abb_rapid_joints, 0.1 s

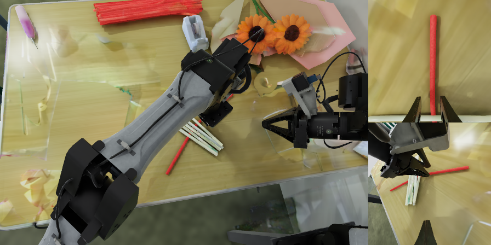R joints -14 86 39 -27 -55 -31, 286 -240 78, 35 76 -55, 55 -64 -54, 0. L joints -49 153 144 -68 2 8, 359 -120 23, 12 -19 -97, -85 -53 0, 26. Camera 119 36 621, 34 -14 -93, -18 -98 9
T_ROB_R: MoveAbsJ [-14.4,86.4,39.4,-27.5,-55.5,-31.4], vmax, fine, tool0;
T_ROB_R: g_MoveTo 0.0;
T_ROB_L: MoveAbsJ [-49.5,152.8,143.8,-68.2,1.9,8.2], vmax, fine, tool0;
T_ROB_L: g_MoveTo 26.0;

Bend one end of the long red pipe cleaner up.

T_ROB_L: MoveAbsJ [-49.7,154.8,144.3,-68.6,1.6,7.6], vmax, fine, tool0;
T_ROB_L: g_MoveTo 24.6;
